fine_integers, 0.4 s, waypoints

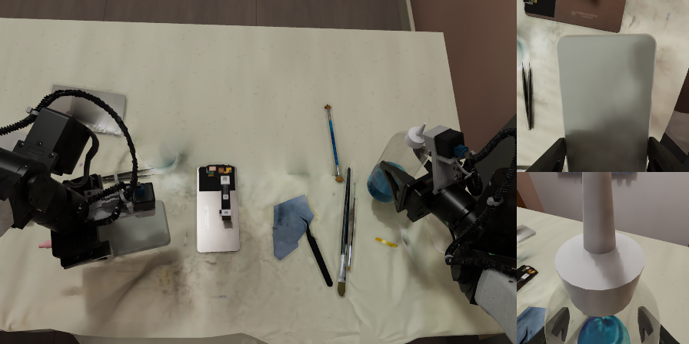R 345 -275 151, 83 47 -30, 48 -88 -3, 62. L 230 182 121, 6 -28 -96, -97 -23 1, 74. Camera -19 -2 863, 43 -6 -90, -1 -100 6
34454,-27511,15061,-22401,-5488,-16243,6210,23005,18238,12122,23022,-18175,3277,7363

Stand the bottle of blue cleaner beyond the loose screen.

38033,-23316,16076,-21672,-6413,-16145,5592,24246,14327,15858,23079,-16341,3498,6344
